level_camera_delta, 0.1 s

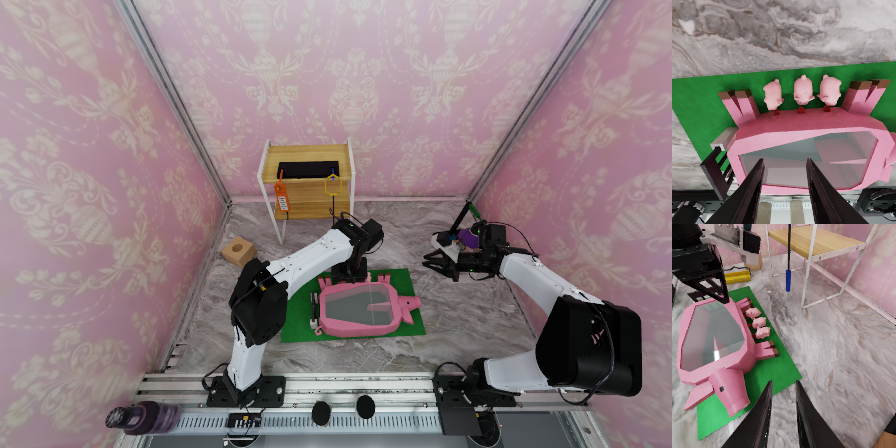R 290 643 376, -77 54 35, 43 2 90, 25. L 37 674 330, 0 100 5, 100 0 -3, 44. Camera 797, 0 77 63, 100 0 0

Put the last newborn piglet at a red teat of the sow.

R500500500 L493485494503498501501
